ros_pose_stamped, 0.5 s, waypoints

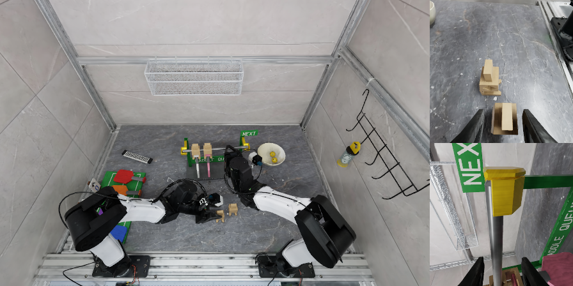R 389 -100 211, 96 19 -20, -20 -3 -98, 43. L 187 -54 73, 6 -86 -51, -100 -7 1, 44. Camera -128 -44 890, 64 0 -77, 0 -100 0
right_pose: {position: {x: 0.3895, y: -0.1004, z: 0.2115}, orientation: {x: -0.596, y: 0.494, z: -0.402, w: 0.489}}
right_gripper: {position: 0.0432}
left_pose: {position: {x: 0.1873, y: -0.0545, z: 0.0729}, orientation: {x: 0.639, y: -0.590, z: 0.358, w: 0.340}}
left_gripper: {position: 0.0437}

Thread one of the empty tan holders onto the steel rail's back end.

right_pose: {position: {x: 0.4065, y: -0.0969, z: 0.2148}, orientation: {x: -0.588, y: 0.493, z: -0.406, w: 0.497}}
right_gripper: {position: 0.0444}
left_pose: {position: {x: 0.1863, y: -0.0612, z: 0.0724}, orientation: {x: 0.634, y: -0.592, z: 0.364, w: 0.340}}
left_gripper: {position: 0.0439}
